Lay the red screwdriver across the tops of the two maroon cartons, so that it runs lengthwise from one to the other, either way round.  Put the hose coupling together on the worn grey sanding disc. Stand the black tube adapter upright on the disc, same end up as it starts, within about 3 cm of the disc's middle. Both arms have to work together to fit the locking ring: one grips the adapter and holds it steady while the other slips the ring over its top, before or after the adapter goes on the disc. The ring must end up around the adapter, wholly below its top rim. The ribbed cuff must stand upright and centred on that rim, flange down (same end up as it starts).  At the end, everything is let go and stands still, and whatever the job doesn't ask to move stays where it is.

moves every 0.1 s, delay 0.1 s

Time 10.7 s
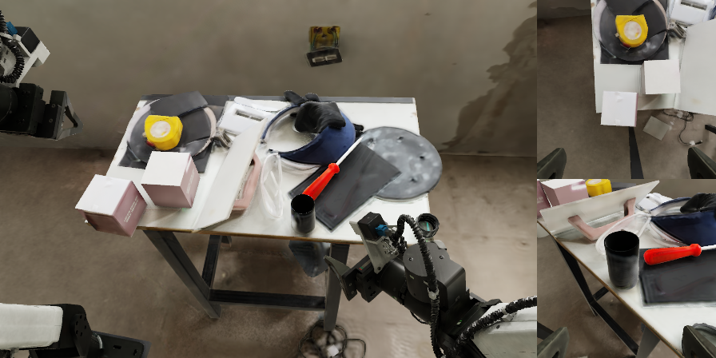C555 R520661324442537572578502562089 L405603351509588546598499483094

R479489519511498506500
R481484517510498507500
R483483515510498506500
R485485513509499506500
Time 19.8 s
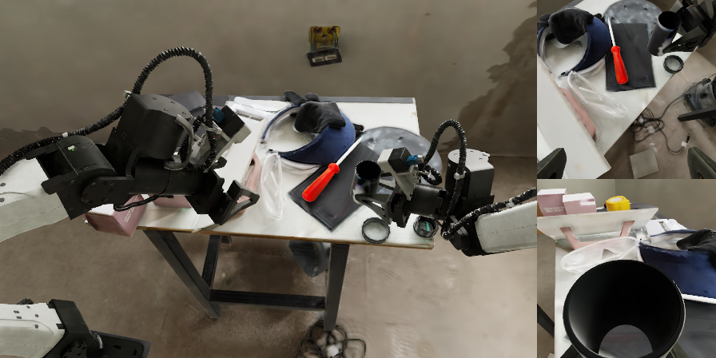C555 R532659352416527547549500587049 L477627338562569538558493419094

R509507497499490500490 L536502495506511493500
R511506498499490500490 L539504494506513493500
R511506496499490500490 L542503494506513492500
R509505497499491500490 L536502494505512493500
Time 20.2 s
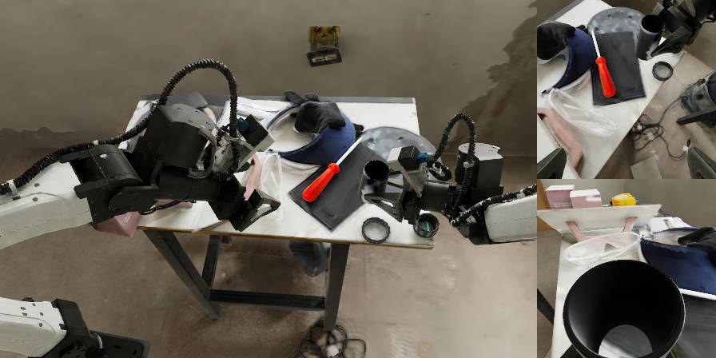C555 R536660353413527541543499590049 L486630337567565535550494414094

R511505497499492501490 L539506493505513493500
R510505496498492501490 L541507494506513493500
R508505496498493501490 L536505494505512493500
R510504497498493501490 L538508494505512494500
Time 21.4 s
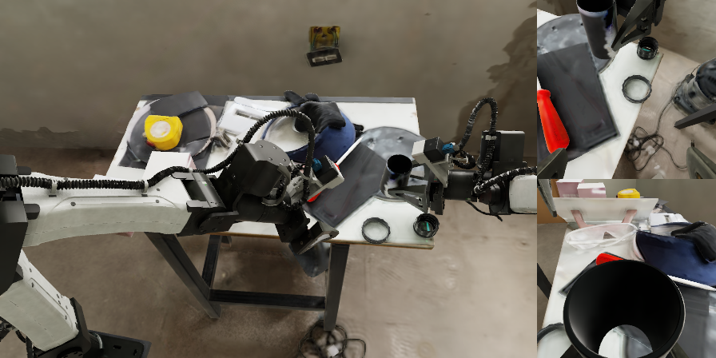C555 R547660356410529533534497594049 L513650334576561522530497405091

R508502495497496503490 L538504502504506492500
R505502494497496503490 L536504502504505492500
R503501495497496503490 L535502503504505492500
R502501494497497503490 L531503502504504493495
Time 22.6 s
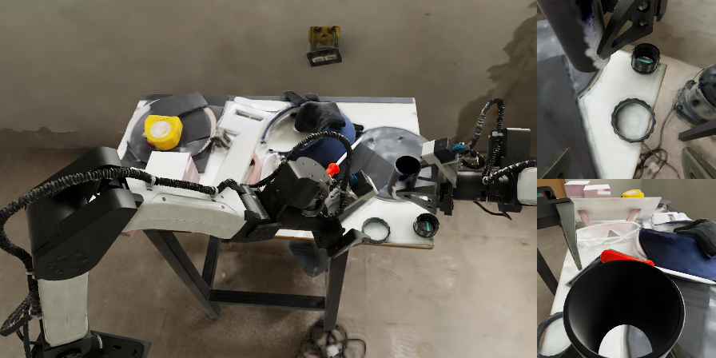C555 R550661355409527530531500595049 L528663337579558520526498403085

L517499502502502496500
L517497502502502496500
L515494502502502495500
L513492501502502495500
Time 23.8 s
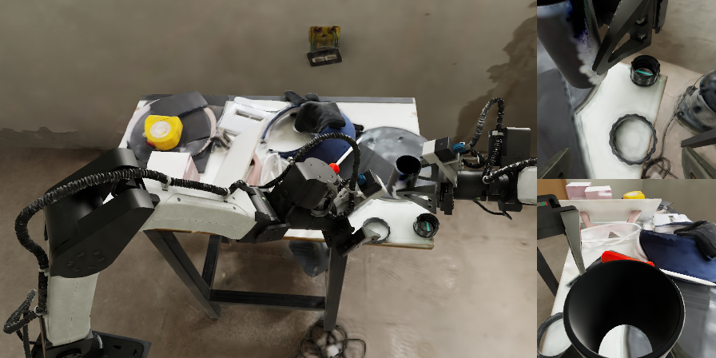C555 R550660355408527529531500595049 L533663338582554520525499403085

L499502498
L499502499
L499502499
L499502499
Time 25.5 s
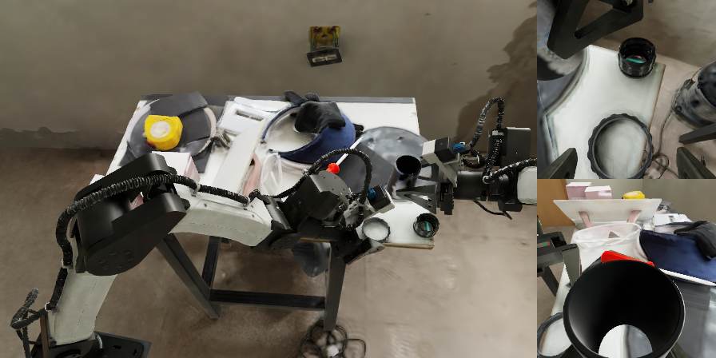C555 R550660355408527529531500595049 L537673336581557517521498402076

L508501507502497497500
L507500507501497497500
L506500507501497497500
L505501506501497497500
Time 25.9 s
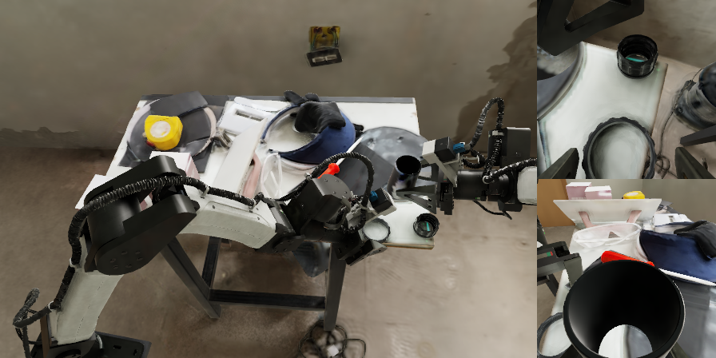C555 R550660355408527529531500595049 L538675336581556517521499402075

L504501506501497497500
L504499506501497498500
L504496506501497498500
L503495505501497498495
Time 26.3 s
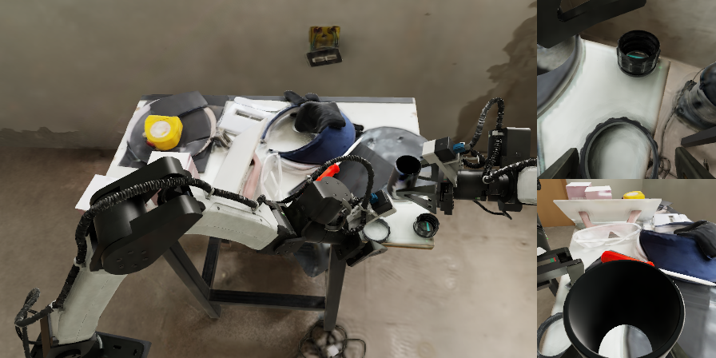C555 R550660355408527529531500595049 L539677336581556517521499402075

L502496505501497498495
L502497505501497498490
L502497505501497498490
L501497505501497499490
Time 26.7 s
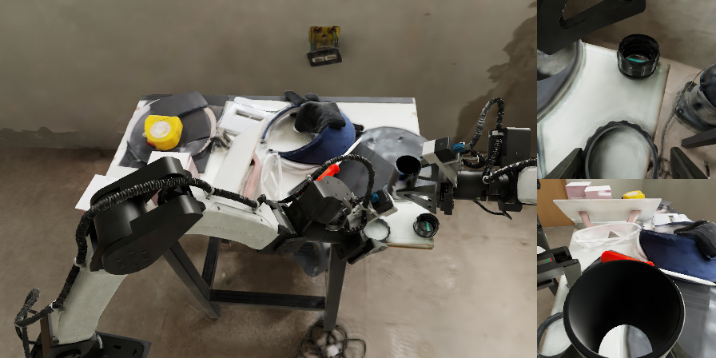C555 R550660355408527530531500595049 L539676336582555517521499402065

L501498504500497499490
L500498503500498499490
L501498502500499499490
L501499501500499499495
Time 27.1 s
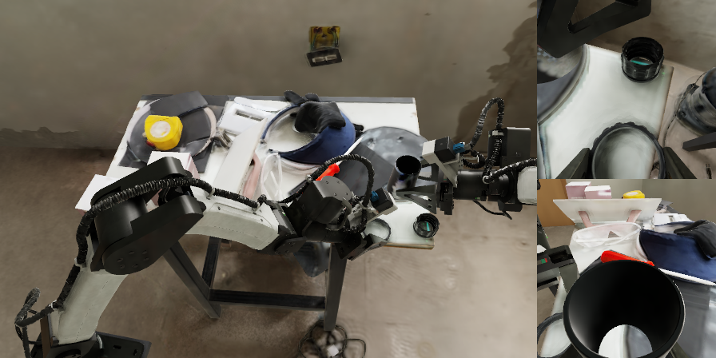C555 R550660355408527530531500595049 L539676337582554519523499403055

L500500500500500500495
L500500500500500500495
L500500500500500500505
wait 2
L500491500
L499483500
L499468504500502500500
L497455507500503501500
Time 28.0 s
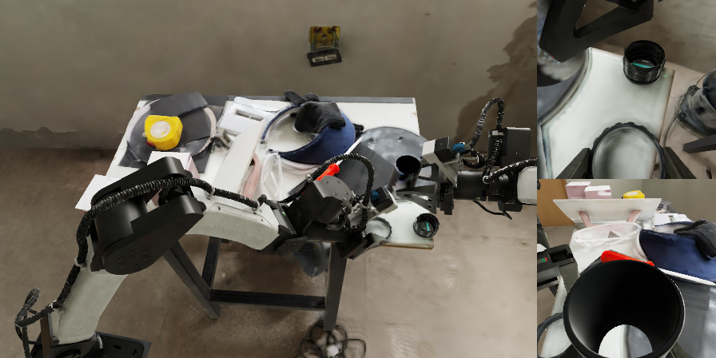C555 R550660355408527530531500595049 L540675337582554519524499403055

L495443513501505500500
L494433516501507499500
L491433519501509499500
L489440517501510500500
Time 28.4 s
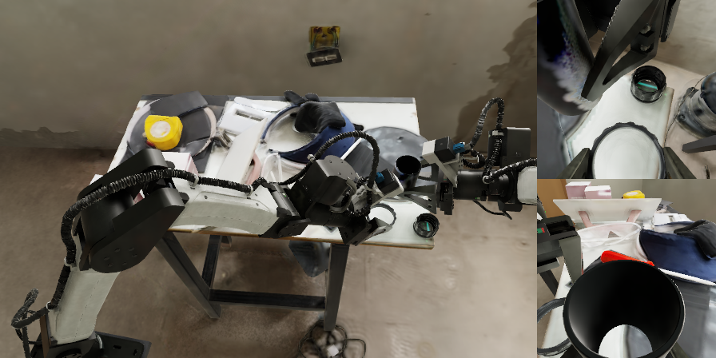C555 R550660355408527530531500595049 L541664342582554518522499403055

L487449510500512502500
L486453506499513503500
L486452504499513502500
L486450504500512501500
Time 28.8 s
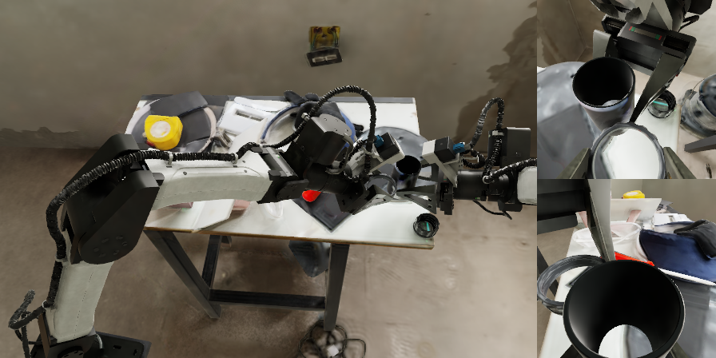C555 R550660355408527530531500595049 L540652349583553514517500401055

L487450504500512501500
L488450503500512501500
L492457502500511500500
L496469499499510501500
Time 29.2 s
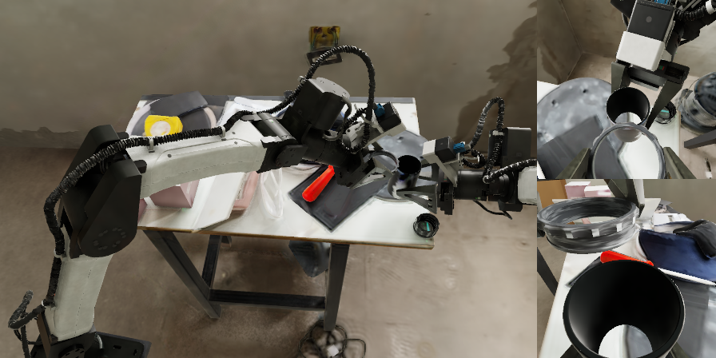C555 R550660355408527530531500595049 L540640354585552510511501401055

L501490494497508503500
L505506492496507505500
L506520492496506506500
L504525492495505507500
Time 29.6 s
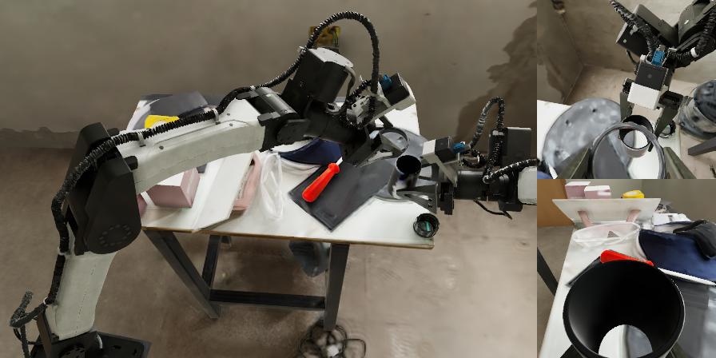C555 R550660355408527530531500595049 L543630357587549508508503400055

L503519491496505506500
L504510490497505504500
L505505490498505502500
L504506491498504502500
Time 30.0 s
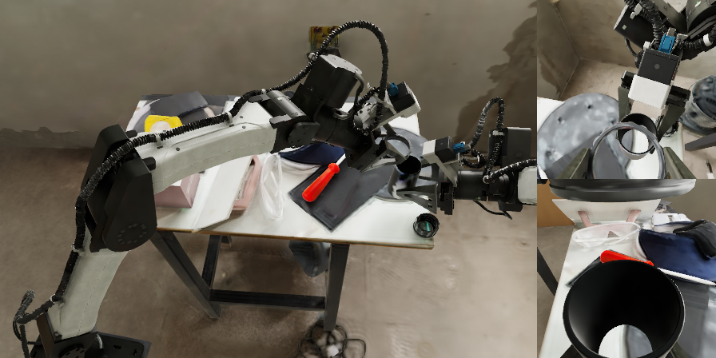C555 R550660355408527530531500595049 L545635357585552506507501400055

L504509492498504503500
L502510493498504503500
L499508493497503503500
L496507493497503504500
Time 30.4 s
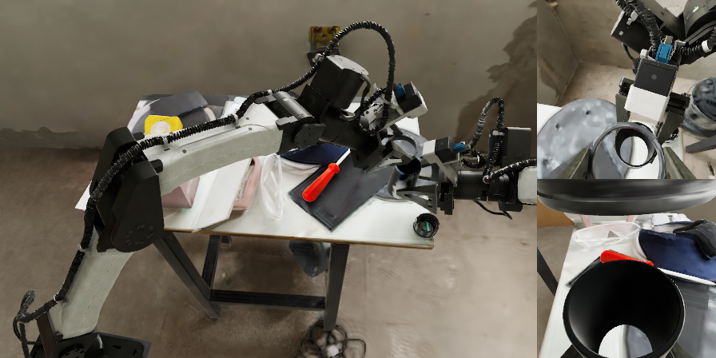C555 R550660355408527530531500595049 L548635357586551506506502400055

L496506493497503503500
L496506493498503503500
L496507493497503503500
L496507493498503503500
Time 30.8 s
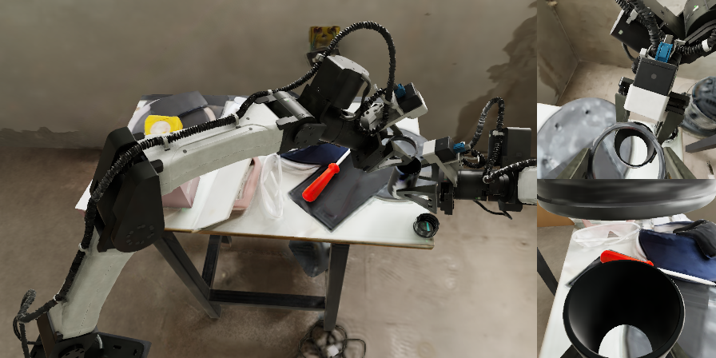C555 R550660355408527530531500595049 L548636356585552506506501400055

L497505494498503502500
L498503495499502501500
L499501497
hold
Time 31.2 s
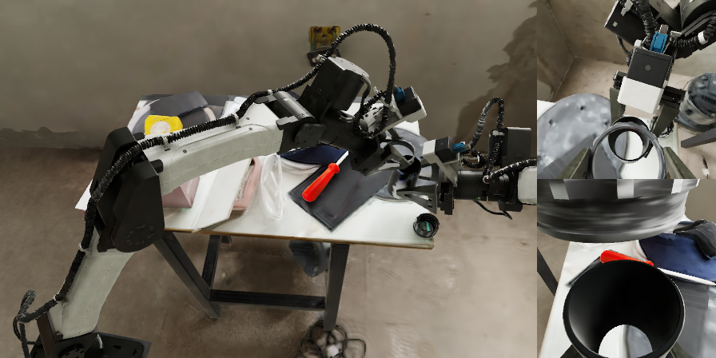C555 R550660355408527530531500595049 L547637355584554503504499400055

hold
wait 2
L502502499
L504504499
L508506499
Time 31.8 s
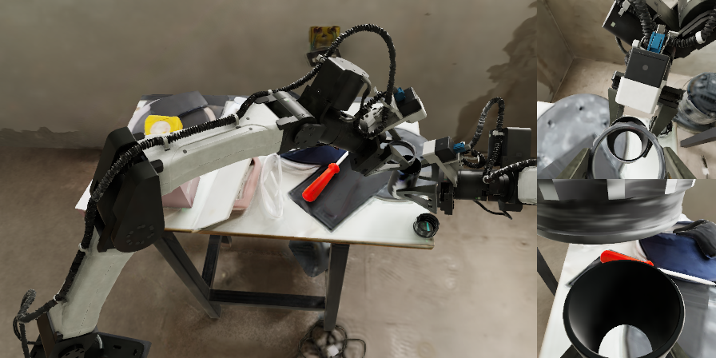C555 R550660355408527530531500595049 L547637355584554502503499400055

L511507500
L512506502
L512503503
L510499504
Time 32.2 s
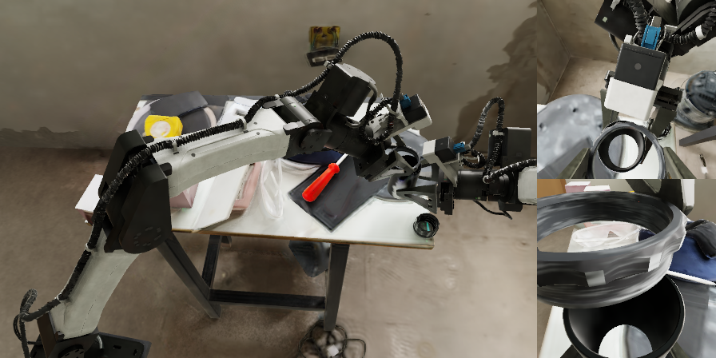C555 R550660355408527530531500595049 L549640353584554501502499400055

L510497505
L508500505
L507504506
L504507506
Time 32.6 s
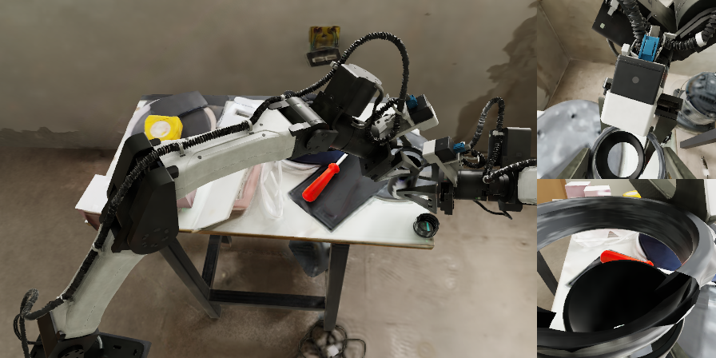C555 R550660355408527530531500595049 L552640353584554500501499400055

L504507506
L503503506
L503501506
L503501506
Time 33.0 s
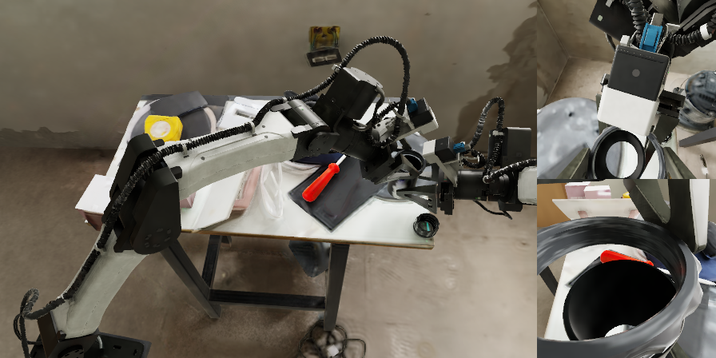C555 R550660355408527530531500595049 L552642353584554500501499400055

L503501506
L503501506
L503501506
L503501506
L503500506
L503498505
L502496503
L502494502
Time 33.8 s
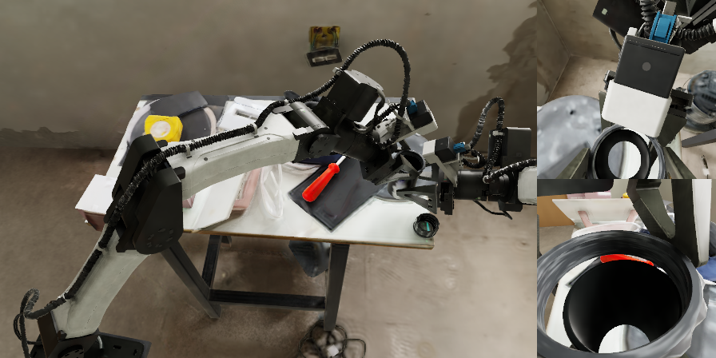C555 R550661355408527530531500595049 L552643354584555502503499400055

L501494501
L501495500
L501496500
L501496500
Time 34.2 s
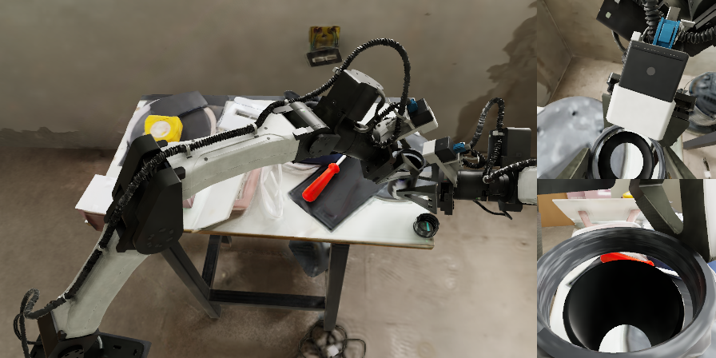C555 R550661355408527530531500595049 L552643355584554503504499400055

L500497500
hold
L499502499
L499502499
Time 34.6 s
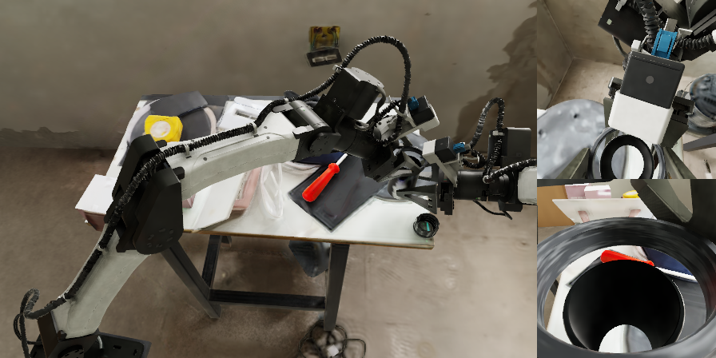C555 R550661355408527530531500595049 L553642355584553503504500400055

L499502499
L499502499
L499502499
L499502499
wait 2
L499502499
L498502499
L498505499
L498506499
L499504499
L500501500
L500501500
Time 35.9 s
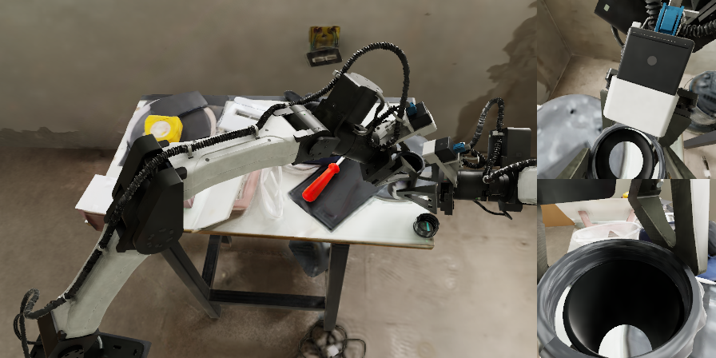C555 R550661355408527530531500595049 L552645354584555502504499400055

L500502500
hold
hold
L500497500
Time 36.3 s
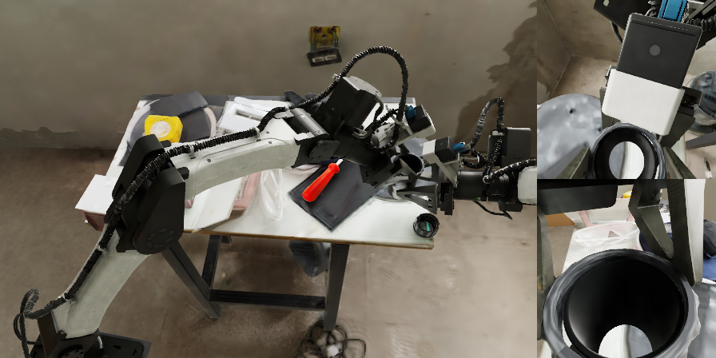C555 R550661355408527530531501595049 L552646354584554503504499400055

L500497500
L500497500
L500497500
L500497500
L500497500
L500498500
L500498500
L500498500
L500498500
L500498500
L500501499
L500504500
L500506500
L500506500
L500506499
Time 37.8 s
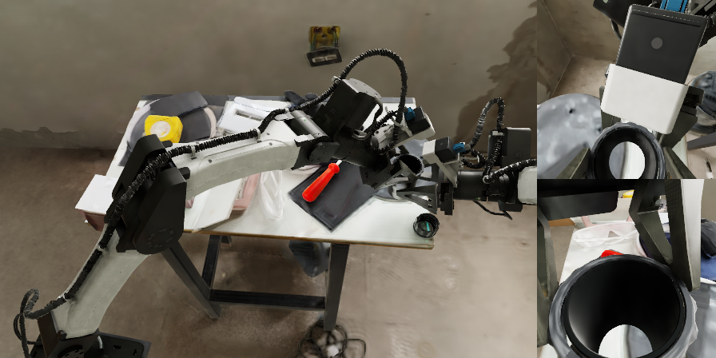C555 R550661355408527530531501595049 L552647355584554503504500400055

L500505499
L500503499500501501518
L500502499500501501518
L500502499500501501512
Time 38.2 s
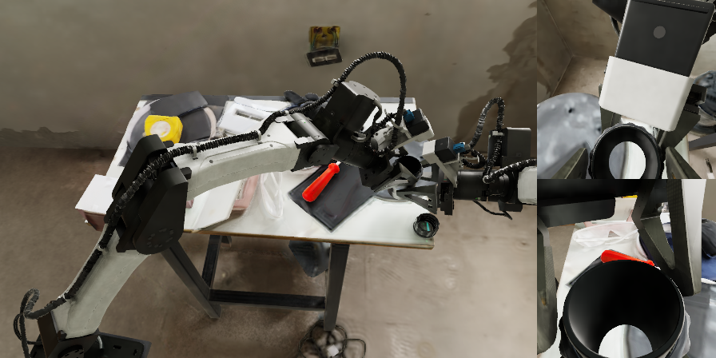C555 R550661355408527530531501595049 L552648355584554503504500400066

hold
hold
hold
hold
hold
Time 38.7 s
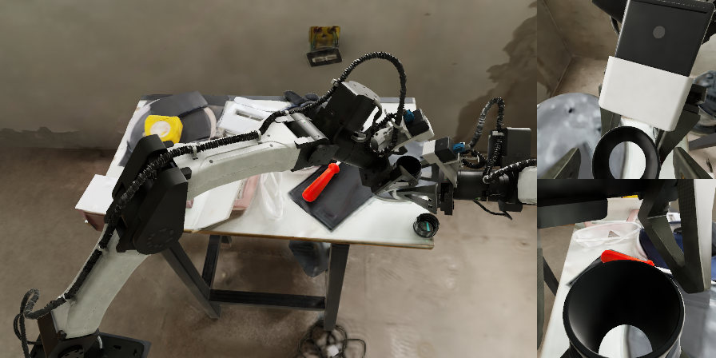C555 R550661355408527530531501595049 L552648355584554503504500400072

L496501499
L493500499
L485499499
L478498499
